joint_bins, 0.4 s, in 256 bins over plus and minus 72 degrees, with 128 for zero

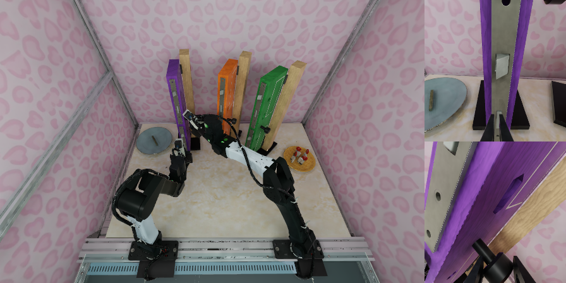R joints 43 132 117 8 8 -30, 518 151 281, 81 58 -12, 55 -66 51, 31. L joints -20 101 33 64 -23 -4, 442 209 158, 100 5 -7, 5 -100 3, 5. Camera -111 59 883, 63 0 -78, -1 -100 0

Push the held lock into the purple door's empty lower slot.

128 128 128 128 128 128 0 128 128 128 129 127 129 12
